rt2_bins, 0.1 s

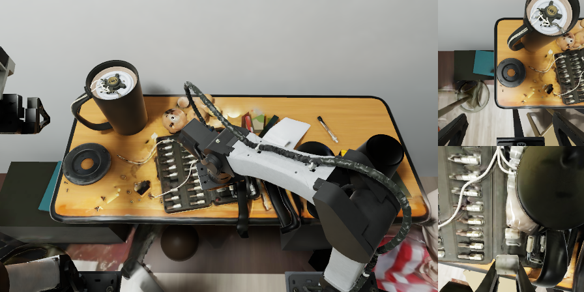R 250 -34 74, 20 5 -98, 26 -97 0, 20. L 270 343 312, 46 -1 -89, 0 -100 1, 93. Camera -78 -37 826, 49 0 -87, 0 -100 0

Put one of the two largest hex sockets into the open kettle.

0 129 111 139 128 128 121 219 128 128 128 128 128 128 0
